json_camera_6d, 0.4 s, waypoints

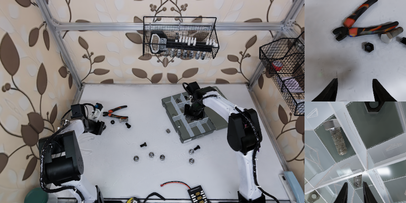R 206 95 998, -11 53 84, 98 21 0, 22. L -282 129 964, 21 13 97, 93 27 -23, 54. Camera 881, -1 -63 -78
{"right": {"position": [0.206, 0.095, 0.998], "rotation": [0.172, -0.822, 0.544, 0.978, 0.207, 0.003], "gripper": 0.022}, "left": {"position": [-0.282, 0.129, 0.964], "rotation": [0.293, -0.954, 0.062, 0.934, 0.272, -0.233], "gripper": 0.054}}

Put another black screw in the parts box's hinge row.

{"right": {"position": [0.206, 0.060, 0.935], "rotation": [0.272, -0.799, 0.537, 0.958, 0.279, -0.069], "gripper": 0.022}, "left": {"position": [-0.282, 0.129, 0.964], "rotation": [0.293, -0.954, 0.064, 0.934, 0.271, -0.232], "gripper": 0.054}}
